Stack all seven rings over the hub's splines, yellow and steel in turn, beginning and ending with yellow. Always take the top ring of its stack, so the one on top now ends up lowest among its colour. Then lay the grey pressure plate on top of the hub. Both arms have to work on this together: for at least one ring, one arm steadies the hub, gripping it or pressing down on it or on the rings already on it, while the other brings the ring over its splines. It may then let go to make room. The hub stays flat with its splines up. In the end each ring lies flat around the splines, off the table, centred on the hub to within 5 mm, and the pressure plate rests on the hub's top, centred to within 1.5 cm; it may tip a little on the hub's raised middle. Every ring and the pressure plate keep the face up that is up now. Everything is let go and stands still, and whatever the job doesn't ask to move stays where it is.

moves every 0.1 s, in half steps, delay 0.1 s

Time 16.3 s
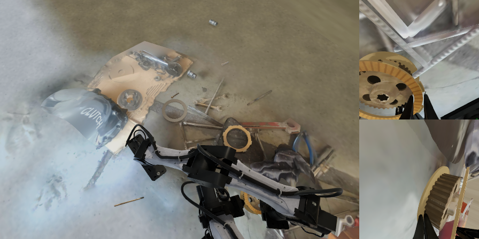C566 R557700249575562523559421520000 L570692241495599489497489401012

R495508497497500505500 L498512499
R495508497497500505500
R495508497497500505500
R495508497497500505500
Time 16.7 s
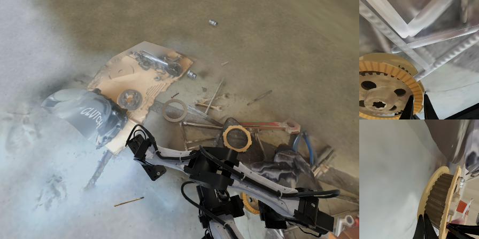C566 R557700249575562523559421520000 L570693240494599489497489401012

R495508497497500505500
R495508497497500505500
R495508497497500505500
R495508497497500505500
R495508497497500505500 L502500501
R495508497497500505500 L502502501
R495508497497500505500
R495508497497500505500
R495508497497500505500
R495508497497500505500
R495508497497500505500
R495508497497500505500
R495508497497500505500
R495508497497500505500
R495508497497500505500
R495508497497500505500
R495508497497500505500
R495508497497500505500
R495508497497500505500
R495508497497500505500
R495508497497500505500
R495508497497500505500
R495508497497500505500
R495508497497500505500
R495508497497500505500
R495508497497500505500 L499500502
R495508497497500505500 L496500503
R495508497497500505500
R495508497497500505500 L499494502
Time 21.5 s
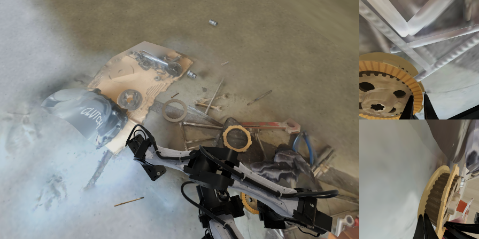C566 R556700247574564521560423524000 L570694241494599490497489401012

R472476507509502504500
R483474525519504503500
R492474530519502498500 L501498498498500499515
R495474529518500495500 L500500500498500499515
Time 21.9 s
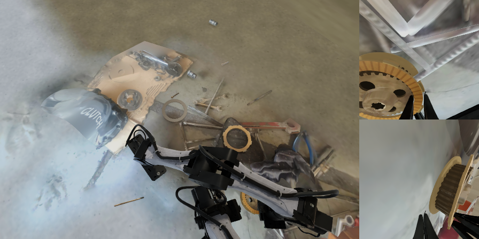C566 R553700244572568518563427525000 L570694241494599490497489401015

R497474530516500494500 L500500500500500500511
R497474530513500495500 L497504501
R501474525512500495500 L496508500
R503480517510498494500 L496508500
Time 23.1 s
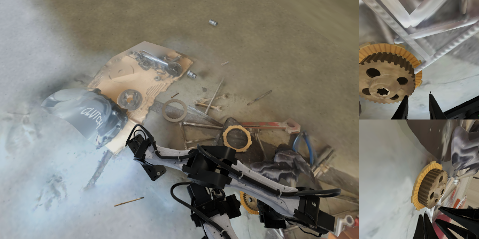C566 R548687249570568521563427526000 L566688243493599490497490401026

R437474510490498529514 L465478567
R431482509489498532507 L460490574
R424494505488498534506 L454498576
R420504499485498535500 L452498575504506497500
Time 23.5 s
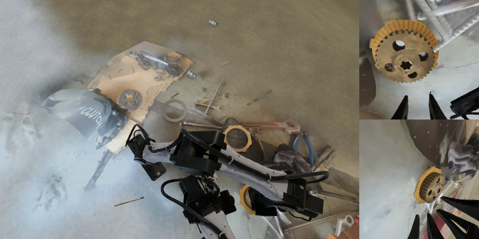C566 R539681252562575521569434530007 L559686253494599489498489401026

R420512490482498536507 L452496575504506495500
R419516487481498535500 L453498573504508495500
R418516482481496535507 L454498576504506495500
R418518477479496534505 L452500575506506496500
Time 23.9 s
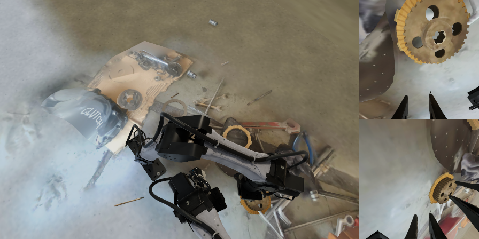C566 R528681252550585518577447536016 L550685264494599490496490401026

R420516472478496536507 L451502574505506498500
R419514469478496536505 L451502572505508498500
R419514465478496536507 L451502572506508496500
R421512461479496534505 L450502571506508496500
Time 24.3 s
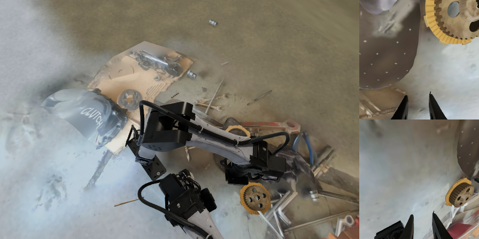C566 R516682248534593514582464543026 L539685276495600492496491400026

R424512456479496534500 L450502571506508496500
R424510454479496534500 L449504573505508498500
R424508450480496537500 L449506573505508498500
R424504450482494538500 L448506570505508498500
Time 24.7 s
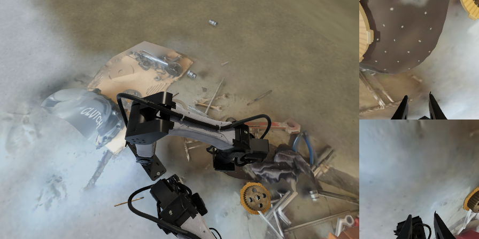C566 R506683242521597507584478549027 L530685288496600493495493400026

R432502449482494536500 L448504570505508498500
R438504450483496534500 L448504570505510498500
R449506455484496528500 L446506569505510498500
R459508456484498523500 L444506568504512500500
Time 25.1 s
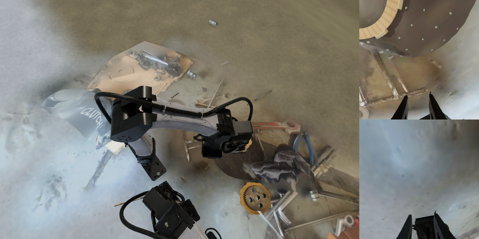C566 R498682238507600505585491552027 L521684299498600494495494400026

R476512464486498515500 L444506568504512500500
R487512471488500512500 L443506570506512501500
R495514478488500507500 L440508569505512503500
R496514480490500506500 L438508568505512504500
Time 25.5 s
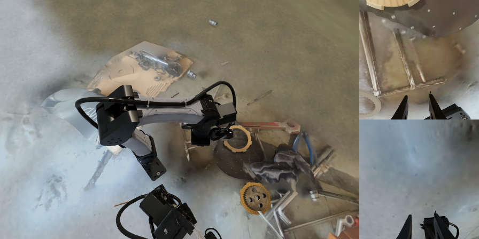C566 R496681236503600504585495553027 L513684310500600496495496400026

R497514483491500505500 L437508565505514504500
R497514483491500505500 L437508565503514504500
R498510486492500503500 L438508563503516504500
R497506492495500502500 L436508562502516505500
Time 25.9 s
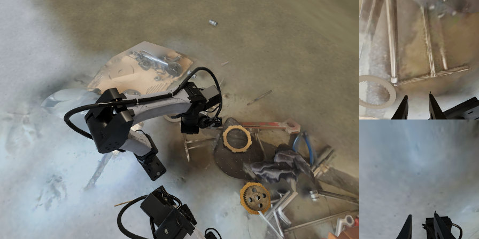C566 R496683234502600501585498553027 L505684321501600498495498400026

R498502495 L436510558502516505500
L439514552502516505500
L454514535500516504500
L464520527500516504500
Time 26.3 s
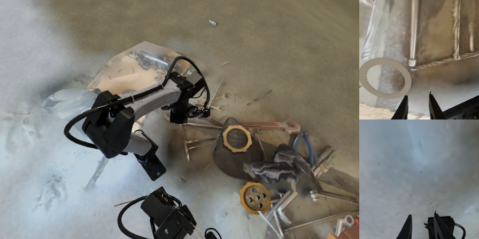C566 R495683234501600499585499553027 L495685330500600500493500400026

L471524524499512502500
L472528522498510504500
L474528516498508504500
L482530509496508505500
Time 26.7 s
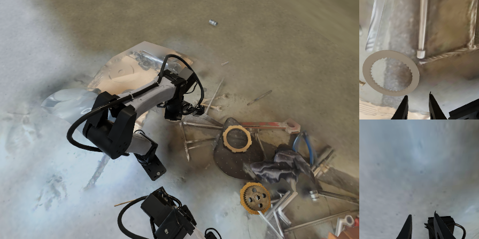C566 R495683234501600499585499553027 L492687334501600502489502401026

L486532502495506506500
L489532499495504506500
L489532499496502505500
L489528499496502505500
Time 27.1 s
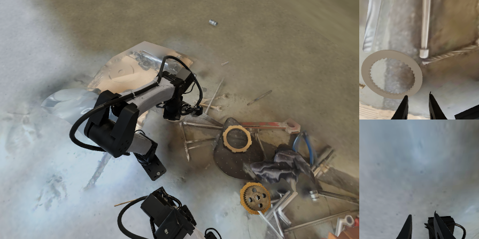C566 R495683233501600499585499553027 L491690335501600502488503401026

L490526497493502505500
L491524496493500505500
L493522496494500504500
L493518496496500505500
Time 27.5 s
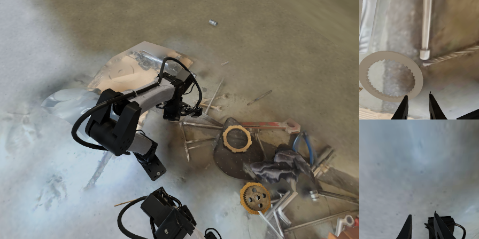C566 R495683233501600499585499553027 L491692335501600502488502401026

L493516496496500505500
L493516496496500505500
L493516496496500505500
L493512496496500505500
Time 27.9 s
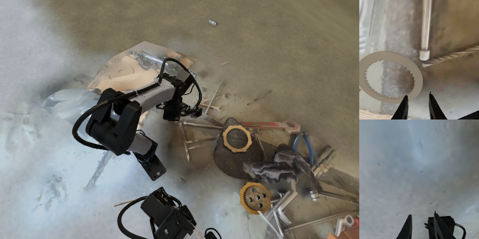C566 R495683233501600499585499553027 L491693334500600501488501401026

L496506500
L497502501
hold
hold
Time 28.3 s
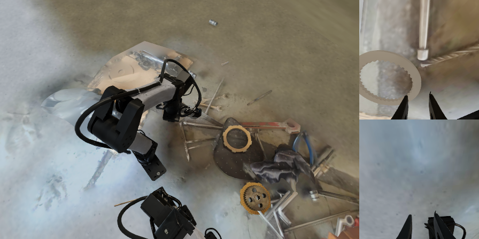C566 R495683233501600499585499553027 L490694334499600500487500401026

hold
L501508503
L500516504
L499522502
L496522498
L496516498
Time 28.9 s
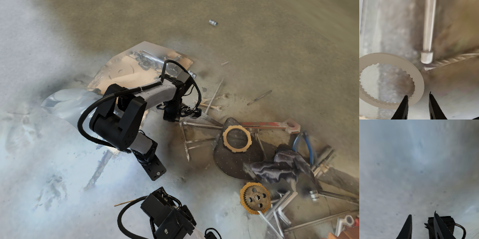C566 R495683233501600499585499553027 L490696335499600500488500401026

L499514497
L499516497
L499516497
L498514495
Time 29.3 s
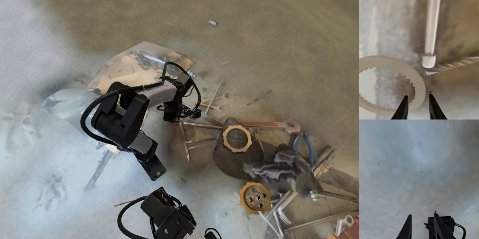C566 R495683233501600499585499553027 L490699335499600500488500401026

L499510497
L499506497
L499504497
L499502497
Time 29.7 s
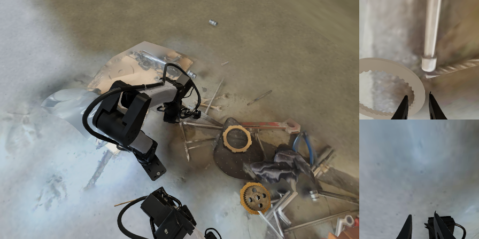C566 R495683233501600499585499553027 L490700335499600500488500401026

hold
hold
hold
hold
hold
hold
L500502500
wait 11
L501500498500500500481
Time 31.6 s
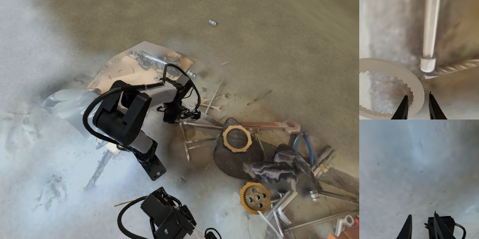C566 R495683233501600499585499553027 L490700335498600500487500401020

L500500500500500500481
L500500500500500500492
L502500501500500500494
L502500501500500500494
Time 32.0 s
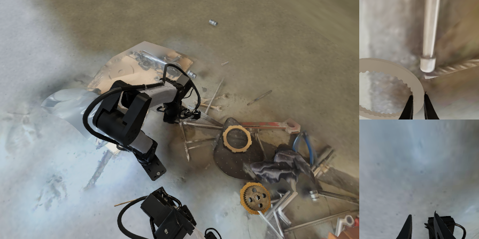C566 R495683233501600499585499553027 L490700335498600500487500401013

L502500501500500500494
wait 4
L500484500
L502466501
L503440504
L508418511504500495490
L521406521513502491490
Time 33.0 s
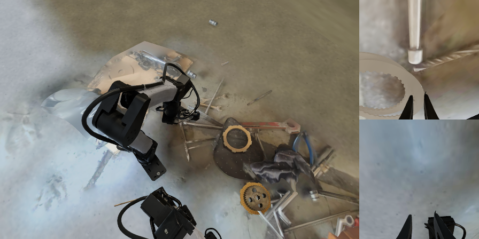C566 R495683233501600499585499553027 L488694332495600495488494401013

L525406521514502489490
L531428504511506492490
L542446492511510492490
L553462473508516493490
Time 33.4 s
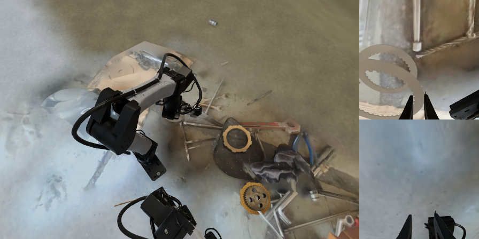C566 R495683233501600499585499553027 L491686332496600497483496401013

L560468460508516493490
L562472450508516493490
L562474446508516493490
L558476441506514492490
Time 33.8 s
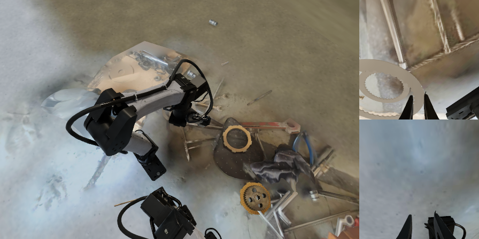C566 R495683233501600499585499553027 L501685322496600498467497406013

L553476437505514494490
L546476433504514493490
L545476431504512493490
L541476429504512491490
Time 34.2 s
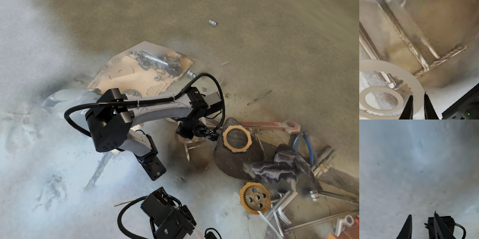C566 R495683233501600499585499553027 L507685309495600499454497411013

L539476425503512490490
L537476425503514490490
L536476422500514491490
L537476420500514491490
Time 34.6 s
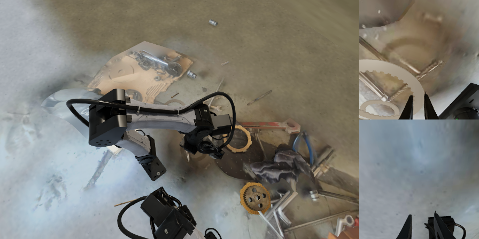C566 R495683233501600499585499553027 L511685296495600501443498418013

L537478420499512493490
L535482419498512495490
L538482418498514495490
L543482416496514494490
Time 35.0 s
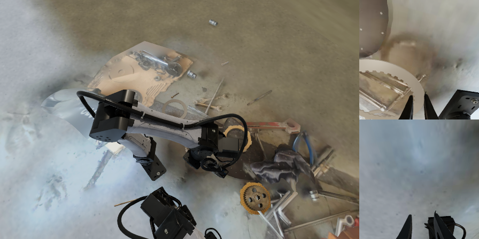C566 R495683233501600499585499553027 L514685284494600502433497426013

L548480415497516492490
L552480416495516491490
L556480416495516493490
L561482421495516493490
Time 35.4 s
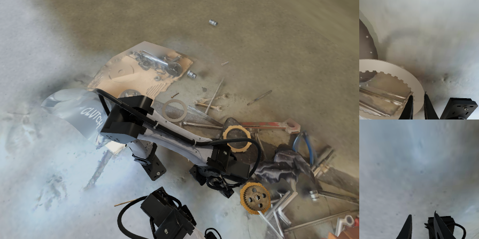C566 R495683233501600499585499553027 L521684272494600503424498435013

L564482420495518493490
L567482426495520493490
L572480430494522495490
L576482439494524495490
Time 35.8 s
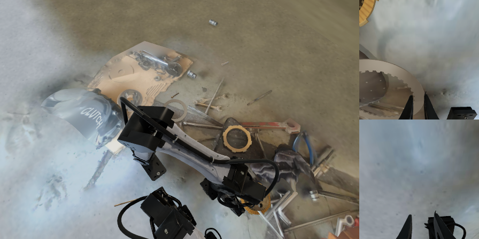C566 R495683233501600499585499553027 L531685262496600503419498441013

L577482442493528496490
L576482448495530497490
L580482450493530496490
L580484455493530496490
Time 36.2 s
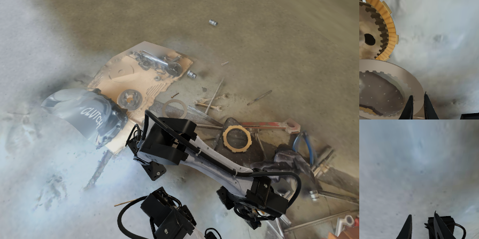C566 R495683233501600499585499553027 L543685256496600503413498451013

L573486460493528496490
L555486469495524497490
L544492475495520497490
L540494477495518497490
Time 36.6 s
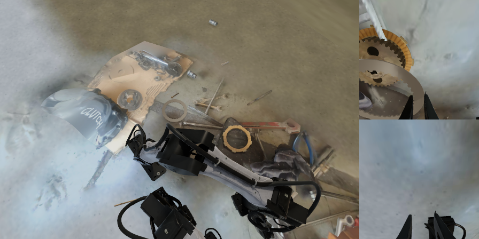C566 R495683233501600499585499553027 L554686251496600503407498463013

L537496478495514497490
L530494484495512497490
L520494487495508497490
L516496490495506497490
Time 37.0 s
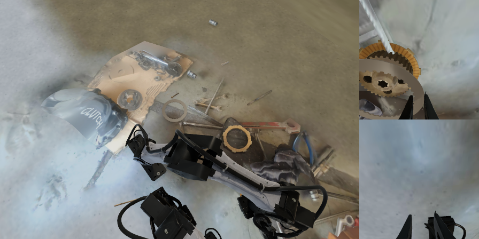C566 R495683233501600499585499553027 L557688249496600503406497467013

L513500491495504497490
L512502493
L513500491495502497490
L508500493
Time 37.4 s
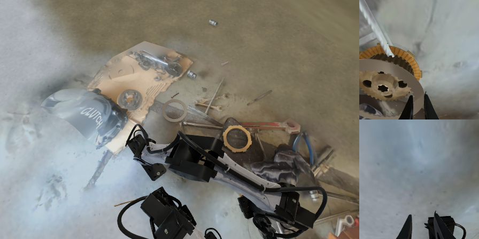C566 R495683233501600499585499553027 L557689249496600503405497469013

L507502495
L507498495
L504500495
L502500496
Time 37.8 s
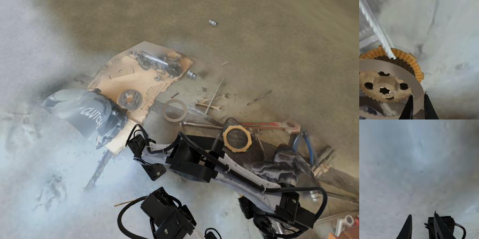C566 R495683233501600499585499553027 L558690249497600502405498469013

L502498496
L502498496
hold
hold
hold
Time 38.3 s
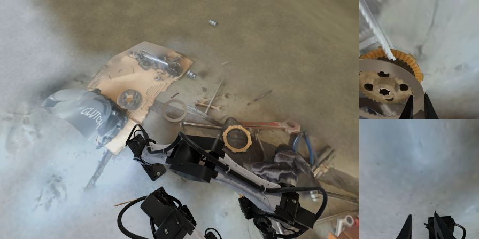C566 R495683233501600499585499553027 L558690248497600501405497469013

hold
hold
hold
hold
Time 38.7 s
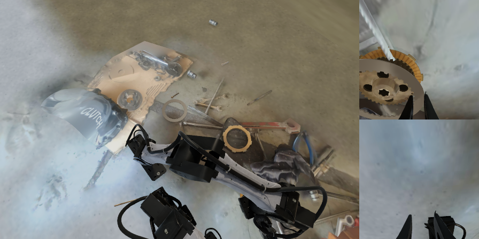C566 R495683233501600499585499553027 L558690248496600501405497469013

L503504504
L502508505501498498490
L499510506
L495516506
L490522506
L489520508
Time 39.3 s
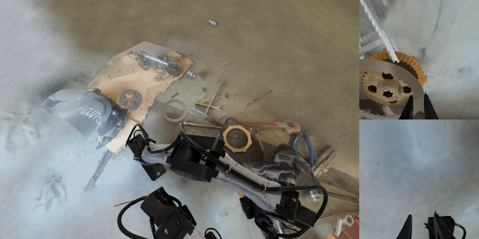C566 R495683233501600499585499553027 L560691248499600499405499469013

L487520509502498505490
L488520507
L488520507
L488520505
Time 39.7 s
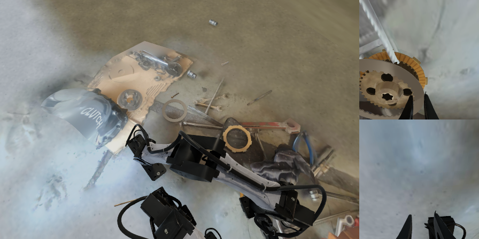C566 R495683233501600499585499553027 L560692248499600499405499468013

L487516505
L488514505
L488512505
L488512505
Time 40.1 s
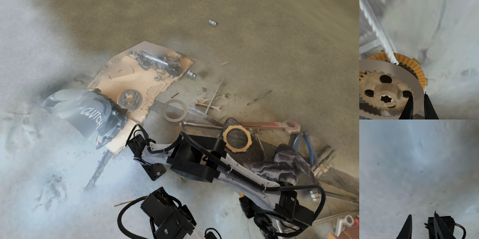C566 R495683233501600499585499553027 L559693249498600500405498468013

L489510504
L495504502
L497502501
hold
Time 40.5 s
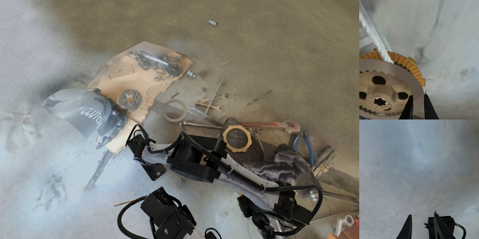C566 R495683233501600499585499553027 L558694249497600500405497468013

hold
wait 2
L500498500500500500514
L500498500500500500514
L500498500500500500511
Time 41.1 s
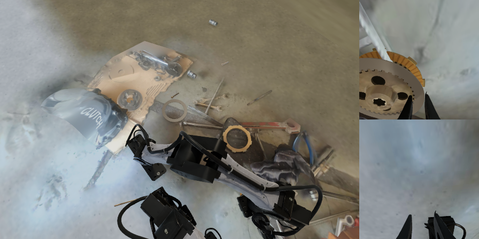C566 R495683233501600499585499553027 L558694249496600500405497468026

hold
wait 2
L498484504
L495468506501498498500
L484456523501490498500
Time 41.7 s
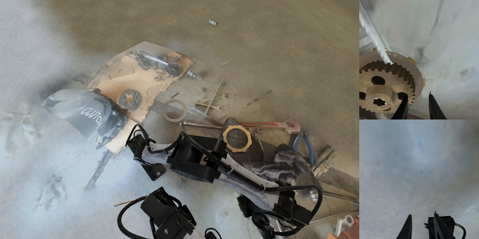C566 R495683233501600499585499553027 L557694249495600501405496468026

L475442537500484496500
L464440556499478493500
L458446564500474491500
L451460569499472493500
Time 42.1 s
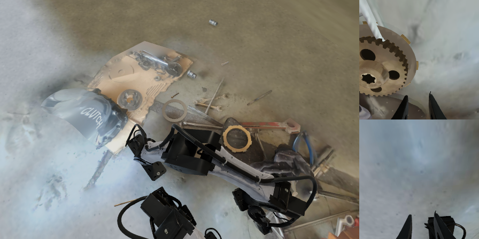C566 R495683233501600499585499553027 L551689257493600501409494460026

L453472568499470493500
L453478568501470494500
L454478567502470492500
R508502511 L454478567502472492500
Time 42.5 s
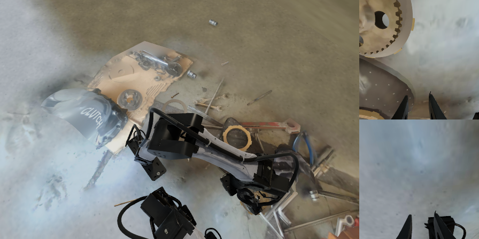C566 R495683233501600499585499553027 L540688270493600501417494445026

R514502520500498500500 L453478568502472492500
R526504533500494500500 L455480569502472492500
R533504541500490500500 L455482569502472492500
R536504549500488500500 L453484568504472493500
